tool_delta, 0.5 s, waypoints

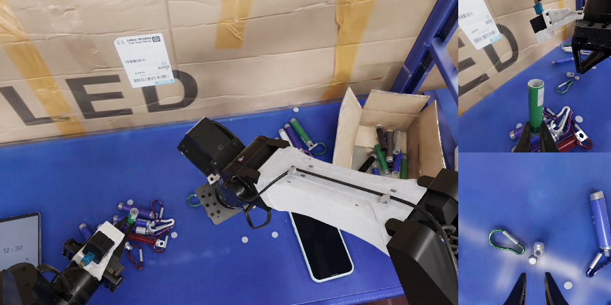R -7 711 294, -15 95 26, 86 -1 51, 21. L -168 680 233, 51 16 85, 79 29 -53, 12. Camera 748, 0 88 48, 100 0 0

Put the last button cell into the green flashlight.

R499497515501501500500 L500500500500500500488
